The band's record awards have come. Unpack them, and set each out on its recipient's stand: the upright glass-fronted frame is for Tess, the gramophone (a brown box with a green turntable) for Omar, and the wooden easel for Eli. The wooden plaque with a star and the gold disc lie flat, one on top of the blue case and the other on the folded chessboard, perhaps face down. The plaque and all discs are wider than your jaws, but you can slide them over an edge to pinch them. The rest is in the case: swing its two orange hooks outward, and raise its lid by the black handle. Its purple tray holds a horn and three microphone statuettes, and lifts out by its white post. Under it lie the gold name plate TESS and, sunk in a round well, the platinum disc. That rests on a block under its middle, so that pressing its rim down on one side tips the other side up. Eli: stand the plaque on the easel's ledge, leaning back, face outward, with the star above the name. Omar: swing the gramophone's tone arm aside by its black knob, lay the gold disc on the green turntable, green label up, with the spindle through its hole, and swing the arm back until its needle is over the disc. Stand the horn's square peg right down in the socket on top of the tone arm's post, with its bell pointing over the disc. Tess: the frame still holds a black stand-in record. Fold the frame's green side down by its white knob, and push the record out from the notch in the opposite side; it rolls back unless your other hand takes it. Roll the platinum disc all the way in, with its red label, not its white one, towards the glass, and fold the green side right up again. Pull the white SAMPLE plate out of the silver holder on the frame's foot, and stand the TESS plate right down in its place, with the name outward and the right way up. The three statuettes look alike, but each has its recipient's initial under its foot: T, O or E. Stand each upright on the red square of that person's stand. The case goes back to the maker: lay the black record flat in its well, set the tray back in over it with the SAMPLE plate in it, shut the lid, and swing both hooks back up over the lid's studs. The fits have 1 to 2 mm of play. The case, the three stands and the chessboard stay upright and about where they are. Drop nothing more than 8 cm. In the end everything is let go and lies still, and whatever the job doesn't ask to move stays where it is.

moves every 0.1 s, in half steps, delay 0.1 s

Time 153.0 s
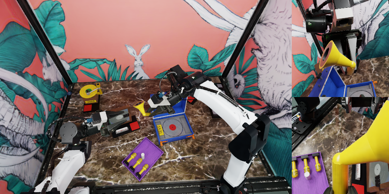C551 R503638338418549469453475584015 L480630333595486528531537413035

R500462494499494516490 L540496494526520507500
R500462494499496516490 L534498498520516507500
R500462494499496514490 L528502501514512507500
R500462496499496514490 L524504501510510504500
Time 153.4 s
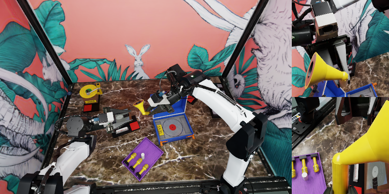C551 R503638338418548468452474584015 L486629333598486516521549416035

R500466496501498512490 L518508507502506504500
R498478496500498510490 L513510513494504502500
R500490496 L511506517490502502500
R500494498 L509506514488502501500
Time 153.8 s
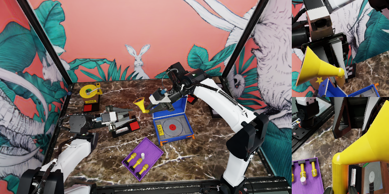C551 R503634338416543466452472583015 L488628334598487514519552417035

L508508510490502500500
L506508506492500500500
L506508504492500500500
L506506502494500500500
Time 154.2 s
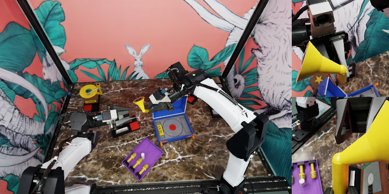C551 R502634338416542466452471583015 L489628335598487514518551416035

L506506502494500500500
R502498498 L504504502
R502496498 L502504504
R502496498 L502502504
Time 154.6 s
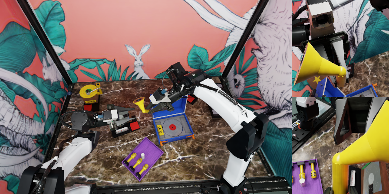C551 R502634338416542466452471583015 L489629335598487513518549415035

hold
hold
hold
hold
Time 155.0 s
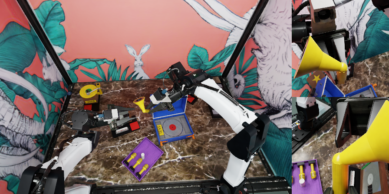C551 R503633338416542466452470583015 L489629335598487514518548414035

hold
L516498505500496500500
L528496511500490498500
L526494509500490498500
L524490509502492498500
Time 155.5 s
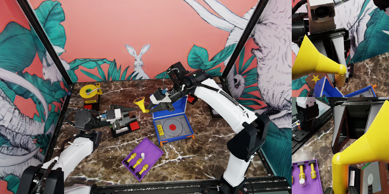C551 R503633338416542466452470583015 L493630336598487515519547414035

L522490509504494500500
L520490507
L518492505
L516494507502500500500
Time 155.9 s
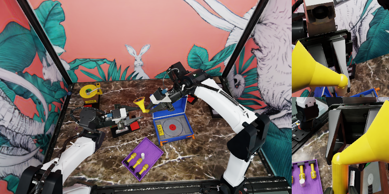C551 R503633338416542467452470583015 L496629336598487517521547414035

L516492505
L518492505
L512496505
L510496502
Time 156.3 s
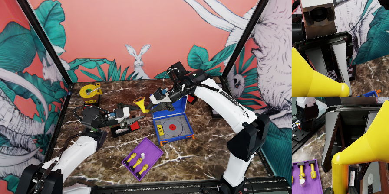C551 R503633338416542466452470583015 L499629337598487517521547414035

L508496502
L506494500
L504494502
L502494502
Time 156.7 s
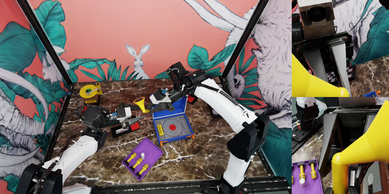C551 R503633338416542467452470583015 L500629337598488517521547414035

L502494500
L502496500
L500496500
L500496500
hold
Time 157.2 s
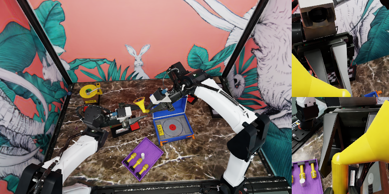C551 R503633338416542467452471583015 L500629337598487517521547414035

hold
hold
hold
L500498498502502500466
L500498498502502500466
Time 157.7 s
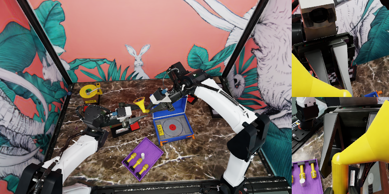C551 R503633338416542467452471583015 L500628337598487517521547414025

L500498498502502500486
L500498498502502498488
L500498498502502498488
L500498498502502500488
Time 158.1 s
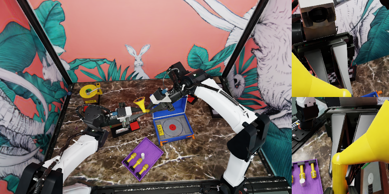C551 R503633338416542467453471583015 L500629338598487517521547414014

R498500500500500500514 L498496496
R498500498500500500510 L500496496
R498500498500500500508 L500496496
L500496498
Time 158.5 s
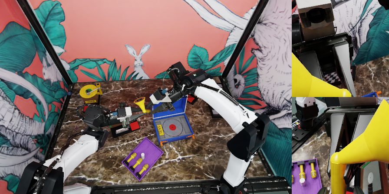C551 R503633338416542467453471583025 L501629337598487516520548414014

L498496500
hold
R514496499498498498500
R528494495496496496500
R538484500496496498500
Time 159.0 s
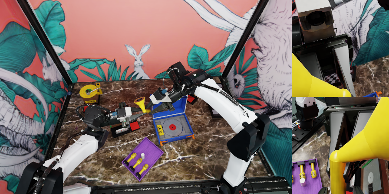C551 R503633338416543467453471583024 L501628337598487515520548415014

R546478508
R539478518498498502500
R531482519498498504500
R506484540499500512500 L479510519490486498490
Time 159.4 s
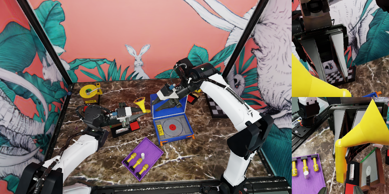C551 R510629340416544469453470583024 L501628337598487516520548415014

R485484559501504518500 L456520540482472497490
R482488549499504518500 L458520538482472497490
R477488559499506520500 L450532550476466497490
R477482569499508522500 L447540556470462497490
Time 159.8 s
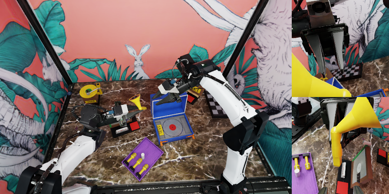C551 R510628347413541472457467584024 L496628340596487524528547416014

R472480585499510524500 L435546569466456496490
R470482595499512526500 L429546573466452496490
R470484595497512526500 L429538573468452497490
R472482593497512528500 L427534573470452495490
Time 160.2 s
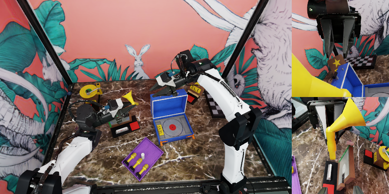C551 R506627358409534478466464587024 L487631349589489544544538419014

R472484593499512528500 L427536575468452495490
R474488593499512526500 L426536577470452495490
R479496569499508520500 L445528560476462495490
R479506569497508518500 L443528559476462495490
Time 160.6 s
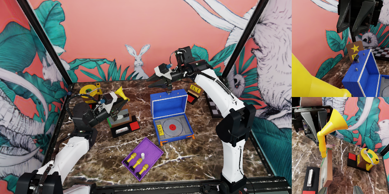C551 R503625371404524486477460589024 L477635358577495563562527426014

R479510575497510520500 L437534565474460495490
R478514587497512522500 L423536575472454495490
R480520597497514522500 L418538576472450495490
R480518597499516522500 L419538574472450495490
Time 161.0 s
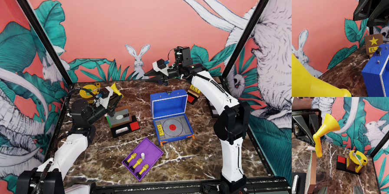C551 R499626381402515491486460591024 L469637367565502576575520436014

R480514595499516522500 L417536572474450495490
R480518593499516522500 L417536574474450495490
R480524597499516520500 L417536572474450495490
R481524599499518520500 L417538570474450495490
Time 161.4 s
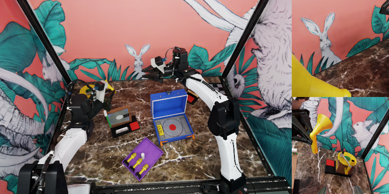C551 R496630393400506497495463593024 L459641377546511588587513453014

R483518599499520520500 L415542568474450495490
R491510570501516514500 L411548566474448495490
R496502542502510508500 L411552562474446495490
R501496524504508504500 L411554560474448495490
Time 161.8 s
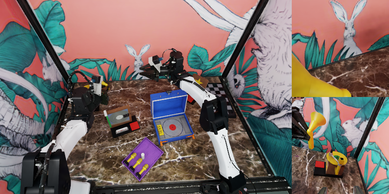C551 R492636403400500502502467594024 L449645387526521594596508472014

R503490520506506504500 L415552558476450495490
R503496520506506504500 L434540543484462495490
R503498520506506502500 L442538537486466495490
R503500520506506502500 L448536534488470495490
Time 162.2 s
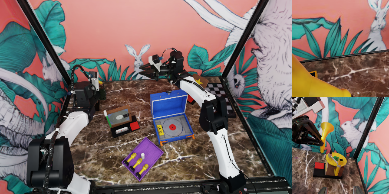C551 R492635404400499502503468595024 L440650394508531595599505490014

R503502520506506502500 L450532538490470496490
R503506518504506502500 L455532530492474496490
R501510514 L461530524492478498490
R500508508 L467528523492482498490
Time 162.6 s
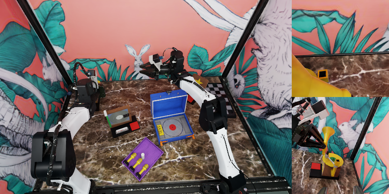C551 R493634405400498504505465594024 L436654399498536593600504501014

L471522525494484498490
L473522523496484498490
L473524521496484498490
L475526519496486498490
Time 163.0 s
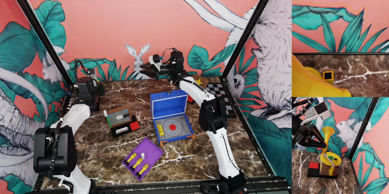C551 R493635406400497505506465593024 L433655402493538592600504506014

L477524519496486498490
L481520515496490498490
L483518511498492498490
L486516507498492498490
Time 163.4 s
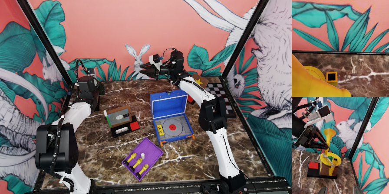C551 R493635406400497505506465593024 L432656403490540591600505509014

L486516507498492498490
L486516507500492498490
L488514507500494498490
L490512508
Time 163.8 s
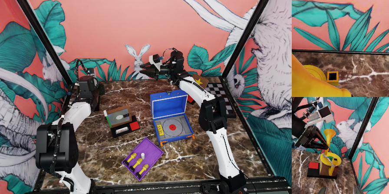C551 R493635406400497505506465593024 L431657403489540591599504510014

L492504506
L494496504
L496492502
L498492502
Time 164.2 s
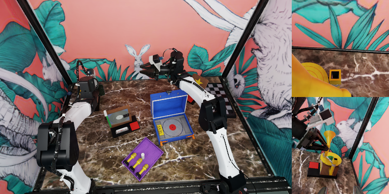C551 R493635406400497505506465594024 L430659404488541590599504512014

hold
hold
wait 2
L500486504498500500490
L496472508494498500490
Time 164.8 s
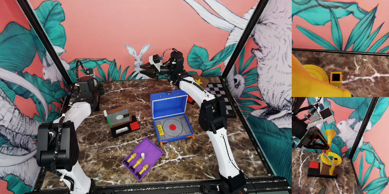C551 R493635406400497505506465594024 L430658404487540591599504512014

L491462526498496502490
L484466539500494502490
L482496549498494502490
L482520549496494502490
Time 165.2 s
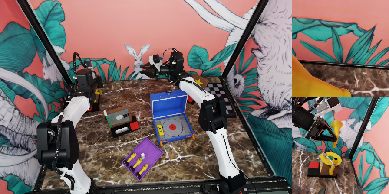C551 R493635406400497505506465594024 L429648410486535593599503514014

L484528535494494502490
L493536516492496500490
L498534504492498500490
L498536498492500500490
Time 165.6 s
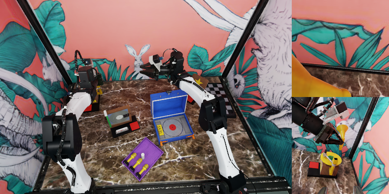C551 R493635406400497505506465594024 L427651416484536592599504516014

L500538498492500500490
L500542498492500500490
L500544498492500500490
L500548498490500500490
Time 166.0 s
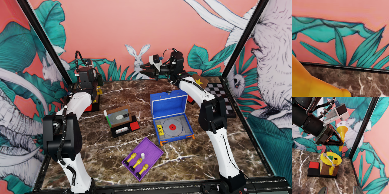C551 R493635406400497505506465594024 L427653416483537592599504516014

L500550496488500499490
L500550496488500499490
L500544494490500500490
L502538494490500500490
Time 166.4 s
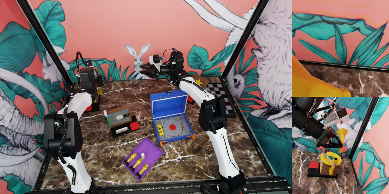C551 R493635406400497505506465594024 L427655417483538591599504516014

L500536494490500500490
L500534494492500500490
L500534494492500500490
L500534492492500500490
L500532494492500500490
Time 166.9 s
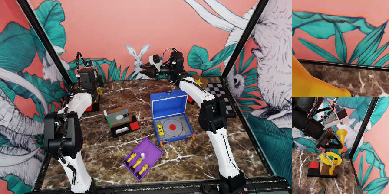C551 R493635406400497505506465594024 L427656417483539591599504516014

L500524496494500500490
L500512498
L500504496
L500500498
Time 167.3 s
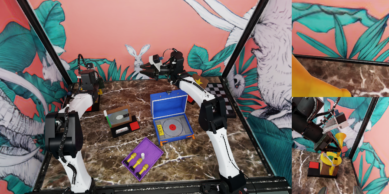C551 R493635406400497505506465594024 L427660416484541590599505516014

hold
L500496498
L500496498
L500496500
L500496500
L500496500
L500496500
L500494500
L500494500
L510466496508502500490
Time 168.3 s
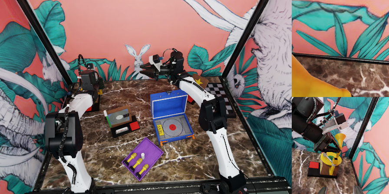C551 R493635406400497505506465594024 L427660416484542589599505516014

L520436493514502499490
L514454495510502498490
L508472496508502500490
L500494500504502500490
L502506502500502500490
L504508502
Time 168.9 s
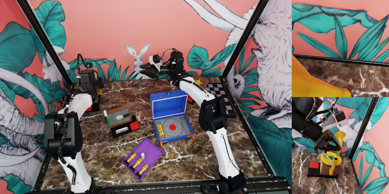C551 R493635406400497505506465594024 L427658415484541590599504516014

L502512504
L502518504500502502490
L500522504
L500526506498504502490
L498528506498502500490
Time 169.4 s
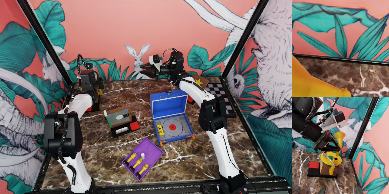C551 R493635406400497505506465594024 L427659415483541590599504516014

L496528506
L498522504
L500516504
L502512504
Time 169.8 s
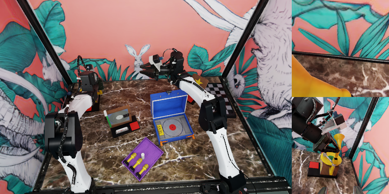C551 R493635406400497505506465594024 L425661415483542589598505517014

L504512506
L504512506
L504512504
L504508502
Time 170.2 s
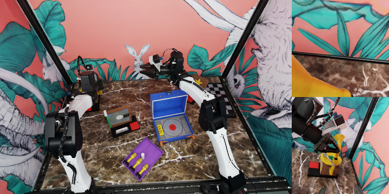C551 R493635406400497505506465594024 L425662416483542589598504517014

L504504500
L502498502
hold
hold
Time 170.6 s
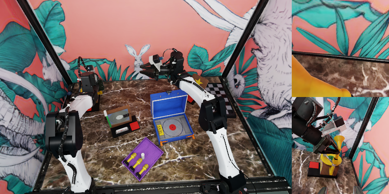C551 R493635406400497505506465594024 L426663416484542589599505516014

hold
L500502500
L500506500
L500508500
L500512500
L500514500
L500514498
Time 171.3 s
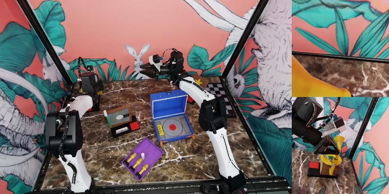C551 R493635406400497505506465594024 L426664416484541590599505516014

L500510498
L500510498
L500510498
L500510498
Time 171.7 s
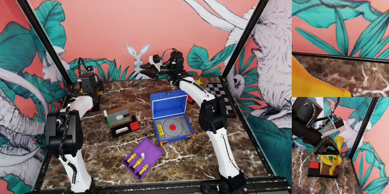C551 R493635406400497505506465594024 L426664416484541590599505516014

L500510498
L500510498
L500510498
L500510498
L500510498
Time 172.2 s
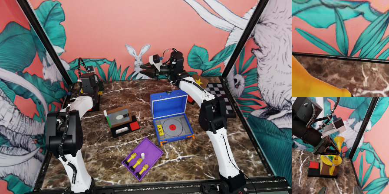C551 R493635406400497505506465594024 L426664416484541590599505516013

L500508498
L500508498
L500506500
L500506500
L500506500
L500504500
L500504500
L500504500
L500504500
L500504500
L500504500
L500504500
hold
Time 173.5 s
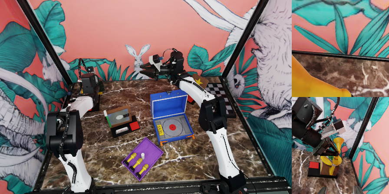C551 R493635406400497505506465594024 L426666416484542589599505515013

L500480500
L500482500
R496490490496506500500 L500482500
R493480478492512500500 L500484500
R491488468482520497500 L500488500
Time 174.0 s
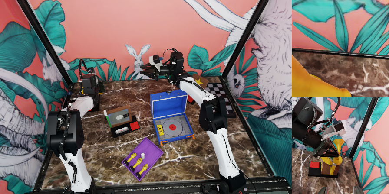C551 R493636406400498506507468594024 L426668416484543589599505515013

R488490463476526497500 L500492500
R484504459470530497500 L500496500
R486518463466532494500 L500500500
R491532470462534492500
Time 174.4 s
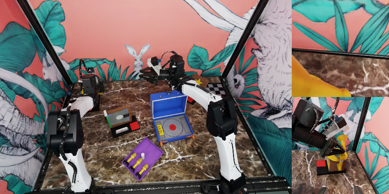C551 R492636397401504517516481597024 L426668416484543589599505515013

R495536474460536492500
R497538470458538490500 L500500500502498500515
R498536466456540490500 L500500500502498500515
R494534458456540490500 L511480480504500500513
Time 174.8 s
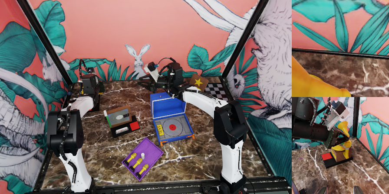C551 R491642389406515530530499595024 L426668416484543589599505515020

R494536454454538490500 L518460463506500500500
R494536450454538490500 L518452447
R494540450454538490500 L516434447508498500500
R498544456455540488500 L510444458508498500500
